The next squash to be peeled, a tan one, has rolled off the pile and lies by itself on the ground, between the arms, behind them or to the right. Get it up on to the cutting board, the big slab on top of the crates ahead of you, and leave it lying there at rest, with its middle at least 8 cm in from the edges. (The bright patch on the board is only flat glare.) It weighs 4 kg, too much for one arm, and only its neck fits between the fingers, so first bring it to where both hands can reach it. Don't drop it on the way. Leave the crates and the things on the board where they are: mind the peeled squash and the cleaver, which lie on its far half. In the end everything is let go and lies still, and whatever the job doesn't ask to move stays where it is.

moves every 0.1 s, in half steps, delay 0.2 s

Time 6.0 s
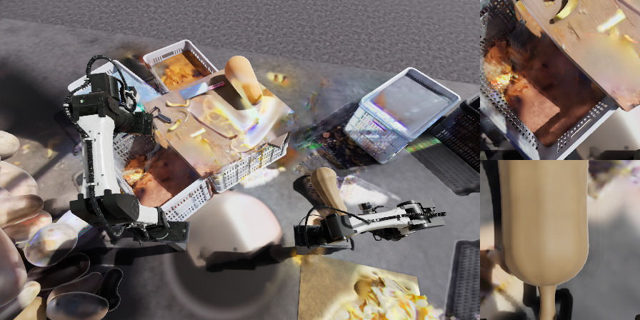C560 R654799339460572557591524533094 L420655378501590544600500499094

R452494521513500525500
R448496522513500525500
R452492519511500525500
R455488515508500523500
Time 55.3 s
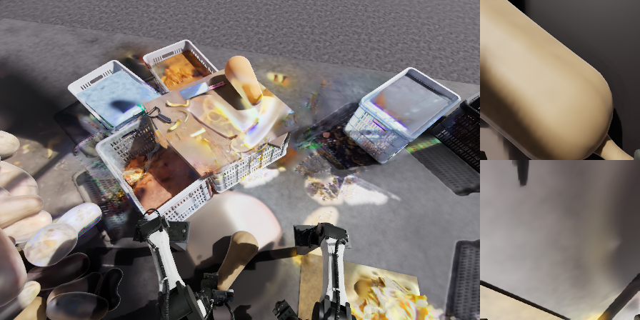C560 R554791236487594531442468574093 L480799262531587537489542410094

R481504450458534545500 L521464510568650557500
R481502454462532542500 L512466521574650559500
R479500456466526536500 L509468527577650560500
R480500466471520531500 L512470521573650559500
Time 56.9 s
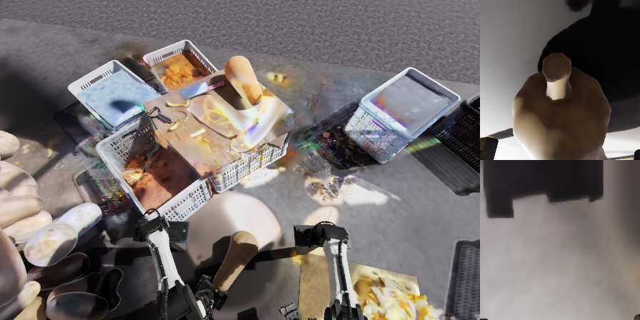C560 R552793228462592511473478594093 L481797261534586537421505561094

R503504508
R503504508
R503504506
R503504506
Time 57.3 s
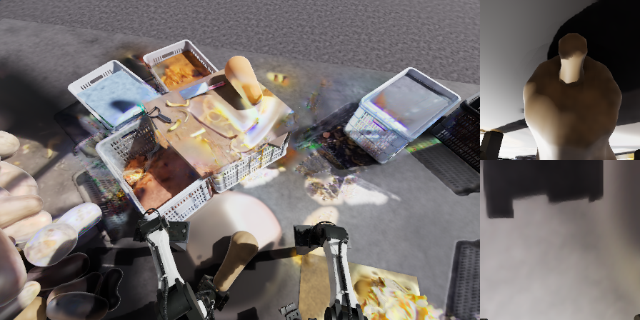C560 R553793228462592511473478594093 L482795261536586537421506561094

R503504506 L489510509487498493500
R503504506 L480520516474496487500
R502502504 L488534515464496480500
L506548497453494473500
L528562477457494474500
L536570480468496481500
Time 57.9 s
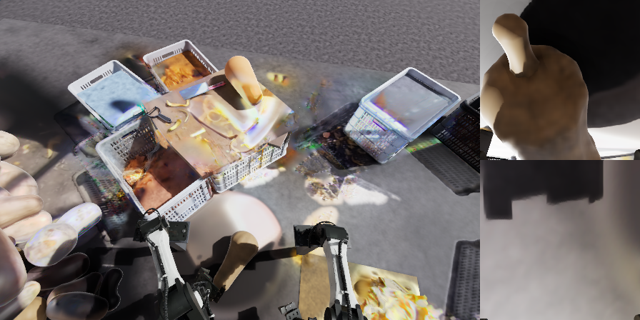C560 R553794229462592511473478594093 L478796268538586534421511560094

L529550485479498488500
L527544489485500492500
L520542500489502495500
L517546506492502499500
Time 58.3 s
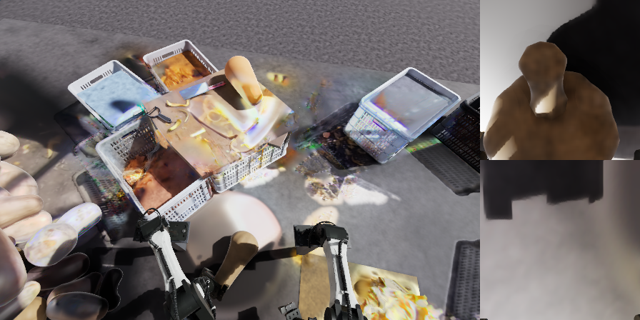C560 R553794229462592511473478594093 L483803266544586524421525556094

L513538505494502499500
L510528503494504499500
L508524501492504499500
L507522507492504499500
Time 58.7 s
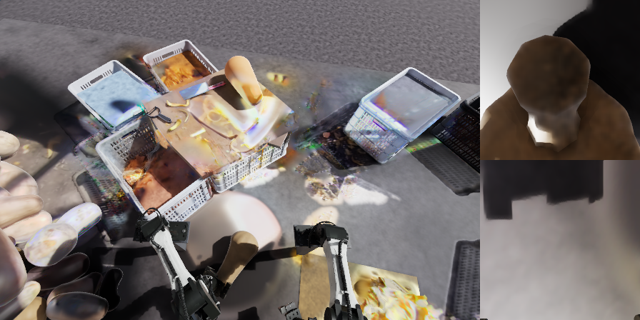C560 R553794229462592511473478594093 L486806268545586524421526555094

L507524509494502499500
L507520507492502499500
L507518507492504499500
L505516506492504499500
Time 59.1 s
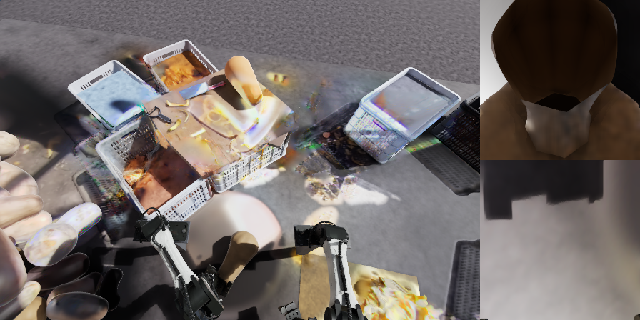C560 R553794229462592511473477594093 L487807270545586524421526555094

L504516502494502497500
L504516502494502497500
L504516502496502496500
L504516502496502496500
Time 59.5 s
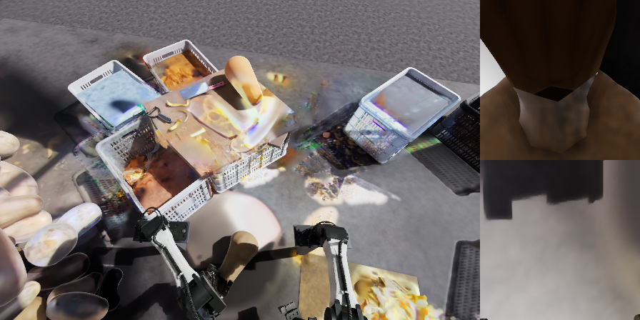C560 R553794229462592511473477594093 L488807271544587523421526555094

L504516502496500496500
L502514502496500496500
L500510502
L498508502
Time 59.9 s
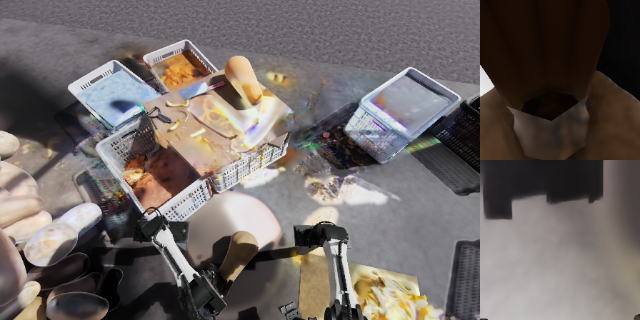C560 R553794229463592511473477594093 L488808271545587522421527556095

L498508502
L496506502
L496506504
L496506504
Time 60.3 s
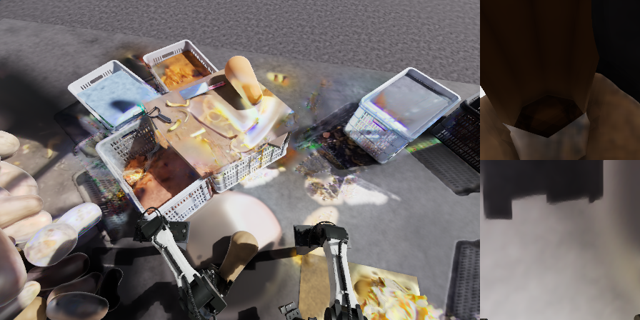C560 R553794229463592511473477594093 L488808271546586521422528556095

L496506502
L496506502
L496506504
L496504502
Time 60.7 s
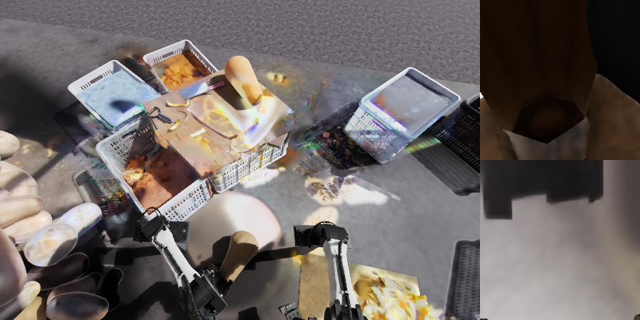C560 R553794229463592511473477594093 L488808271546586521422528556095

L496504504
L496504504500498502460
L496504504500498502460
L496504504500498502460
L496504502500498502460
L496504504500498502460
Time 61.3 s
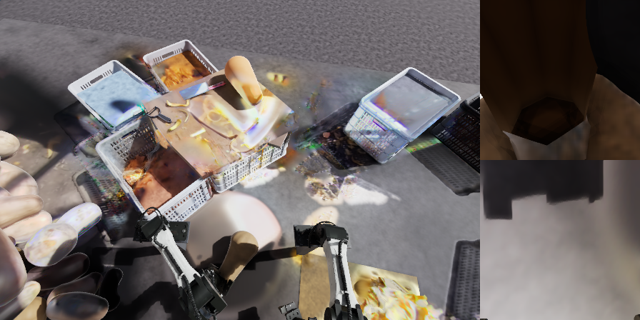C560 R553794229463592511473477594093 L488808271546586521422528556093

L496504502
L496504502
L496504502
L496504502
L496504502
L496504502
L496504502
L496504502
L496504502
L496504502
L496504502
L496504502
L496504502
L508496499498498496490
L517488494499498492490
L527480489499496486490
L539470484498496482490
L546462483498494476490
L556454478497494472490
L550446481493502473490
L545438483489508475490
L534430482482520480490
L528424479478528484490
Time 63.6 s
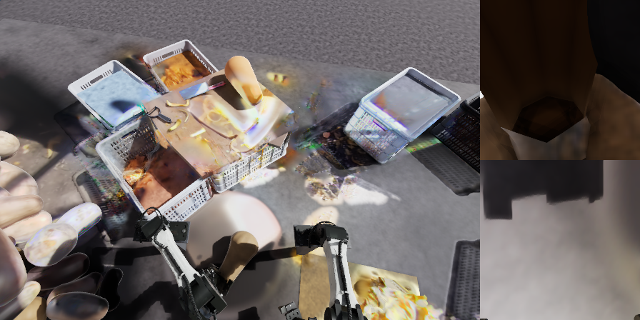C560 R553794229463592511473477594093 L488808271546586520422528556093

L525422471477530490490
L522422461476532497490
L514424458478532504490
L499428456481536512490
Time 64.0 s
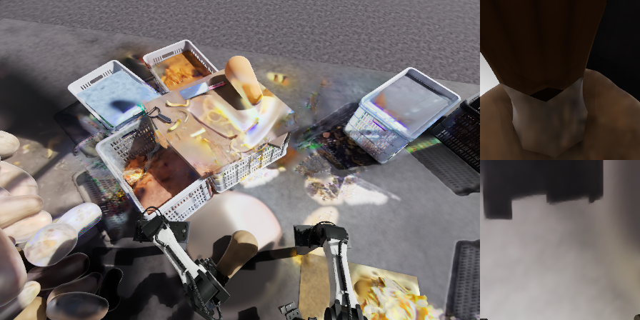C560 R553794229463592511473477594093 L484806274542590508429527565093

L484432459488536519490
L468436465493538527490
L456440464501538530490
L446448465507538531490
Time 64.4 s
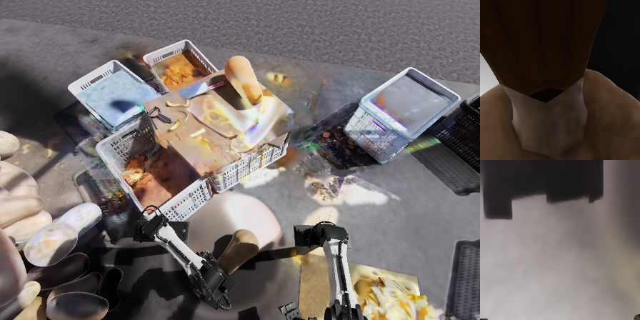C560 R553794229463592511473477594093 L482802277535594503432523569093

L439456456507534525490
L434460445504530522490
L429462437498528516490
L431460433489522511490
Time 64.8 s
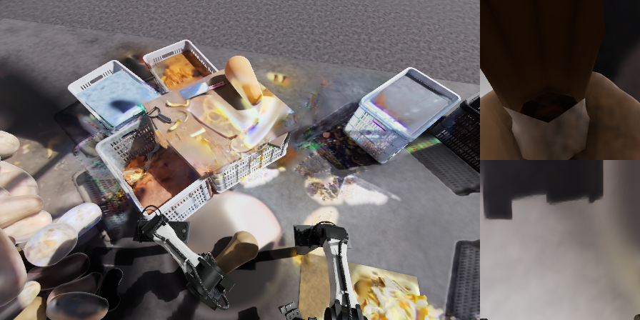C560 R553794229463592511473477594093 L477799277524597507439509579093

L437456432481516508490
L439454434475514507490
L443450438478508516490
L447446437480502524490
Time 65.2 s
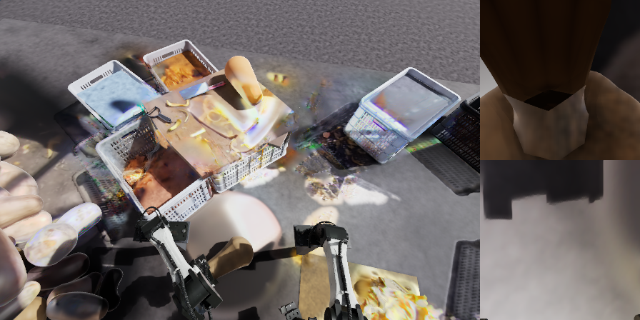C560 R553794229463592511473477594093 L469799275521597509447503585093

L458438430490500535490
L458432424499500546490
L465426419506502554490
L471420415510502559490
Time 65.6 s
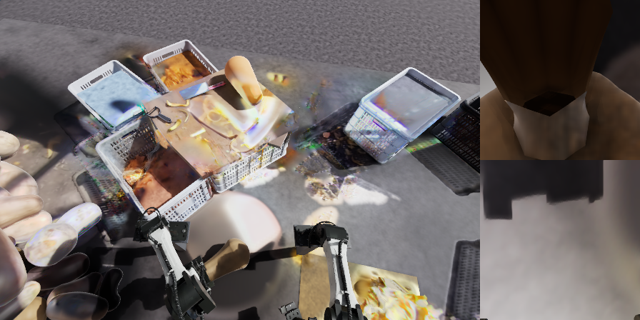C560 R553794229463592512473477594093 L464796272515598509447500585093

L486408419506496562490
L496396424505488564490
L509386429499484564490
L517378434495480563490
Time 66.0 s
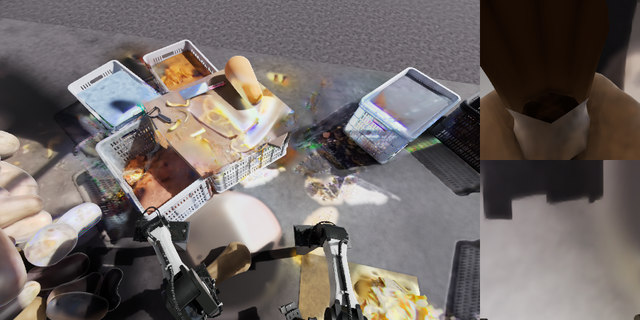C560 R553794229463592512473477594093 L467794267500598520445484582093

L524374441490478559490
L529372447486478556490
L531374452481476552490
L534376462477476551490
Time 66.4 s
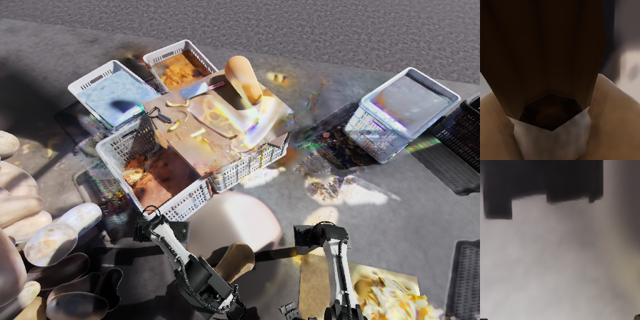C560 R553794229463592512473477594093 L478787262475595519438469572092

L533380472471478547490
L534384478468478542490
L532388483464476536490
L533390485461474530490
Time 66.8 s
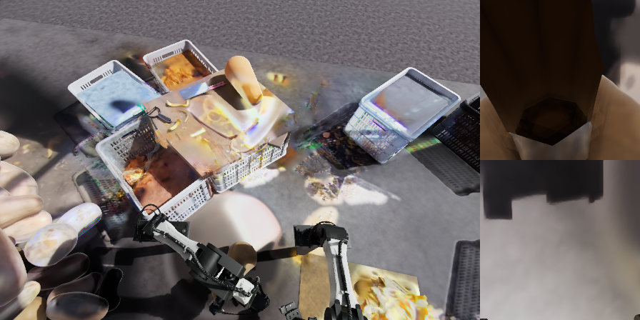C560 R553794229463592512473477594093 L488780260459591503430466563092

L533394487458472524490
L535396488458468520490
L535398490455466517490
L538400494453462511490
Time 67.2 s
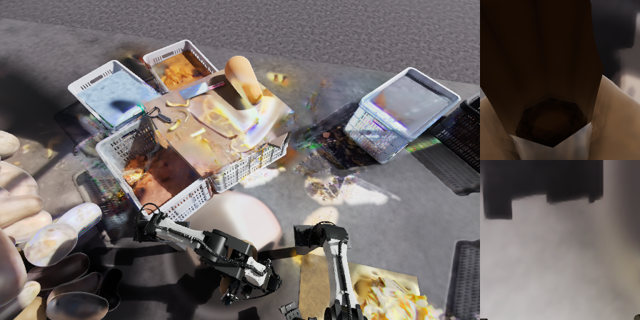C560 R553794229463592512473477594093 L495774263452586484424469557092

L540400496452460507490
L540402498454458503490
L540404498456458499490
L542404498455456497490
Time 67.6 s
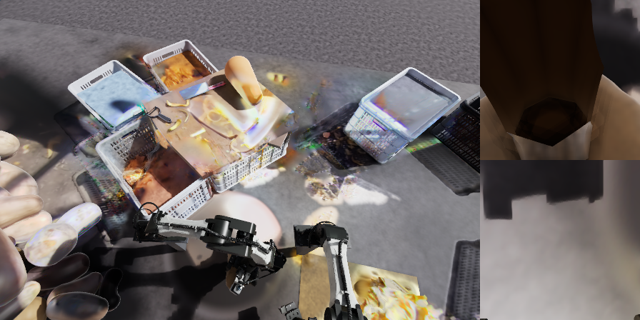C560 R553794229463592512473477594093 L500771268453581464417474549092

L544404501457456492490
L550402515455452493490
L553402527457448490490
L552404533459448488490
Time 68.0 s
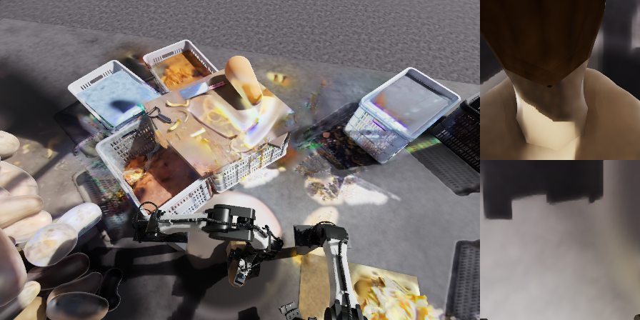C560 R553794229463592512473477594093 L503768271464574443408483535092

L548410537461448488490
L544416538463448488490
L542420540465448488490
L539426542465446488490
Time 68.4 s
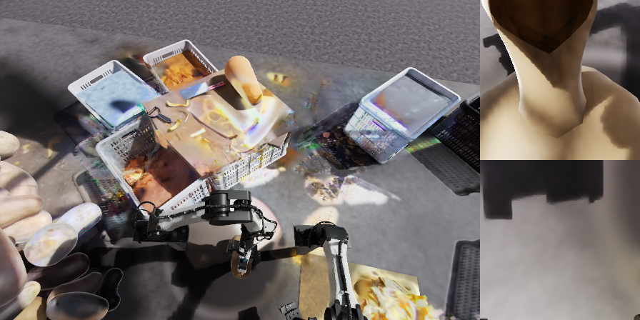C560 R553794229463592512473477594093 L506764277483565426402493516092

L537430544465446490490
L533436549465446490490
L529440549467446489490
L523446550469446491490
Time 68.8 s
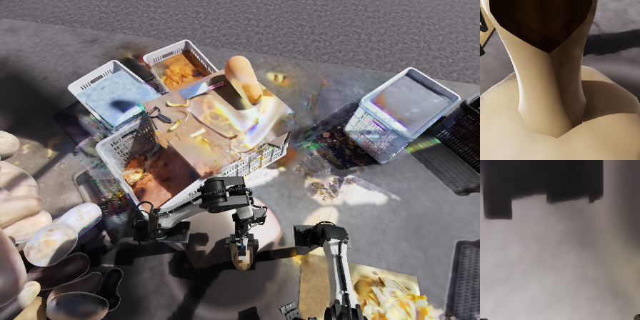C560 R553794229463592512473477594093 L508761284503557418400500497092

L519454550471448491490
L517458550471448495490
L516464553472448497490
L513470549474450499490
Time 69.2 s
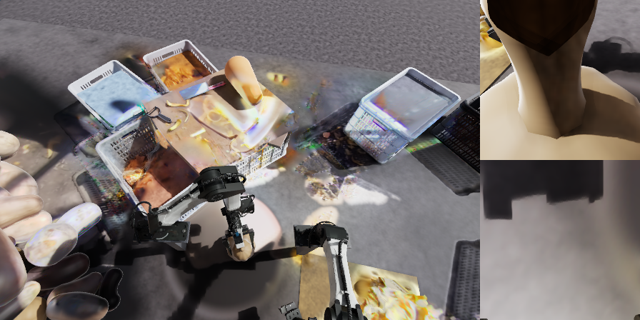C560 R553794229463592512473477594093 L508759291527545415404505472092

L514472537476462499490
L511478527478468498490
L510480521480474500490
L506484517482476500490
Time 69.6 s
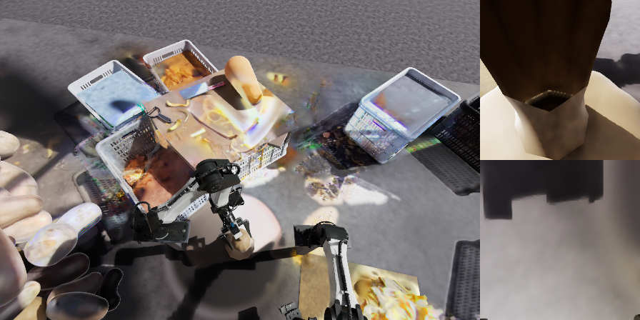C560 R553794229463592512473477594093 L508757300550537422415504447092

L504486516484478500490
L503486510486484499490
L503492508488486499490
L503496508490488501490
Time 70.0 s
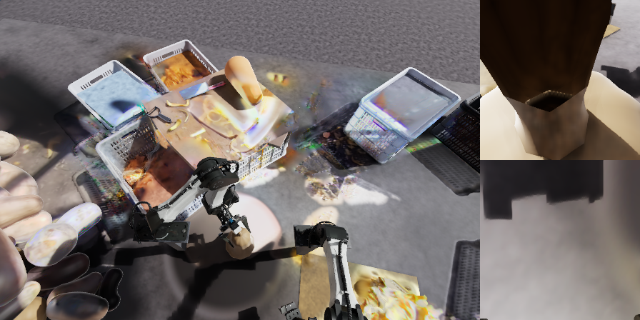C560 R553794229463592512473477594093 L508757303559533426422501438092

L501498506490490501490
L502498500492494501490
L503498494
L503498492
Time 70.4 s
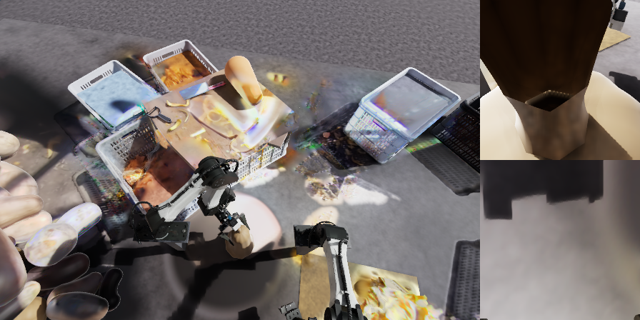C560 R553794229463592512473477594093 L508757306565529430427499432092

L503498490
L501498490
L501498490
L501498490
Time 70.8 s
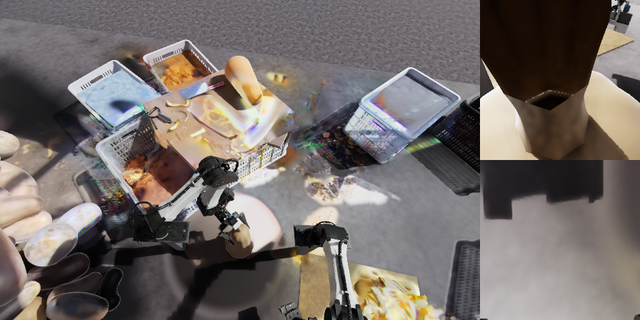C560 R553794229463592512473477594093 L508757307567528431429498430092

L501498490
L501498490
L499498490
L499498490
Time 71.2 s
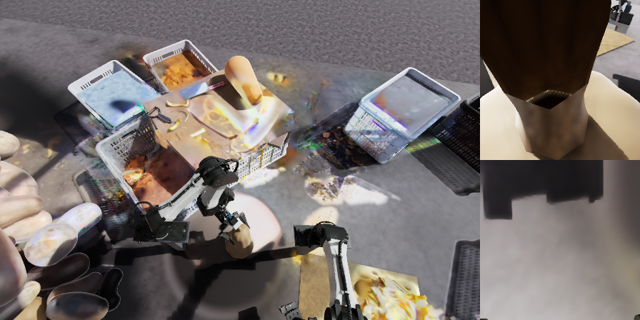C560 R553794229463592512473477594093 L508757307567528432429497429092

L499498492
L497498492
R493490513501506506500 L497498492
R487480526501510512500 L497498492
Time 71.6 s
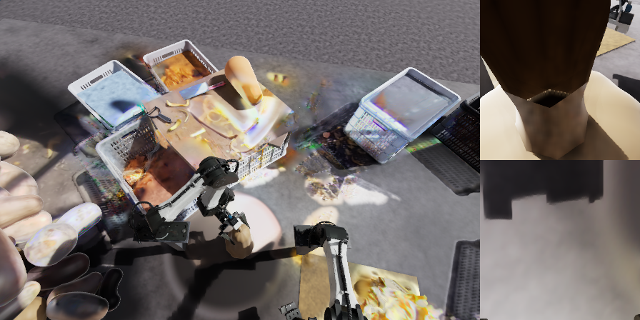C560 R553794229463592512473477594093 L509757307567528432429497429092

R475460553502522522500 L497498492
R460438562499530532500 L497498492
R446418560494536541500 L497498492
R439408551491538545500 L497498494
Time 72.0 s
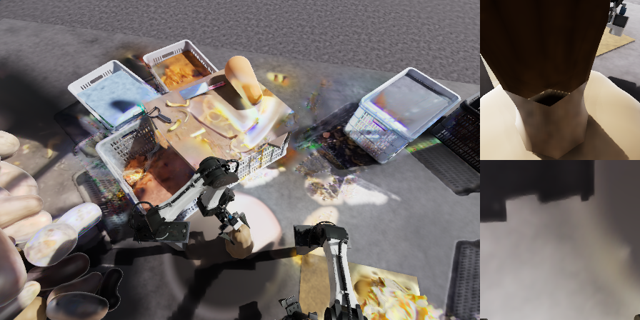C560 R553793238461590518477471593093 L509757307567528432429497429092

R433408551489540549500 L497498494
R432410561491542549500 L497498494
R435412571493542551500 L497498494
R438412577495540551500 L497498494
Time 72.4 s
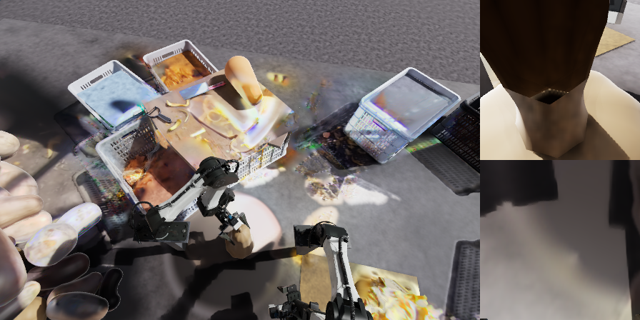C560 R549784248452584525494469595093 L509757306567528432429498429092

R440410579495540551500 L497498494
R442410578495538551500 L497498494
R442408578497538551500 L497498494
R442408580497538551500 L497498494
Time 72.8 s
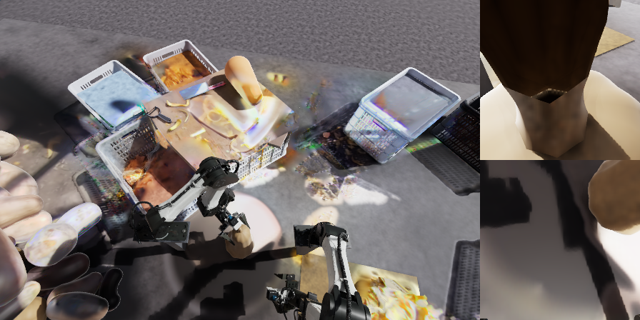C560 R541773262441573536521471593093 L509757306567528432429498430092

R442408582499536550500 L498498496
R442408582501536552500 L498498496
R442412580503536550500 L498498496
R442414578503534550500 L497498494
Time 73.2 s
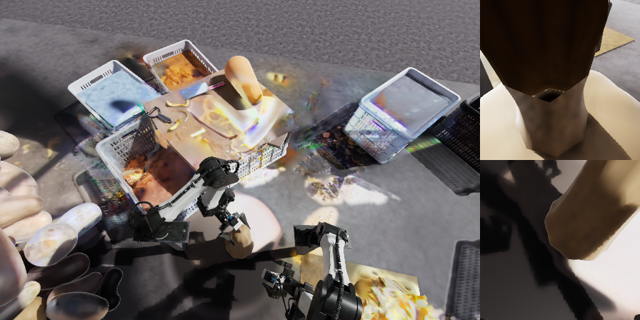C560 R535763275437561548544478587093 L509757306567528431429498430092

R441420573505532548500 L498498496
R444430562507526544500 L498498496
R446440544504522540500 L498498496
R458452522501512532500 L498498496
